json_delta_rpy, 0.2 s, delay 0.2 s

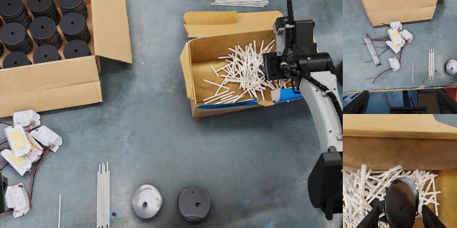R 605 -286 60, 47 1 -88, 10 -99 4, 58. L 268 355 311, 44 -1 -90, 1 -100 2, 94. Camera 119 14 1071, 33 -1 -94, -4 -100 0

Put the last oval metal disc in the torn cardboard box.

{"right": {"position": {"x": 1.5, "y": 0.1, "z": 28.4}, "rotation": {"roll": 0.0, "pitch": -0.9, "yaw": 0.0}, "grip": 0.63}}
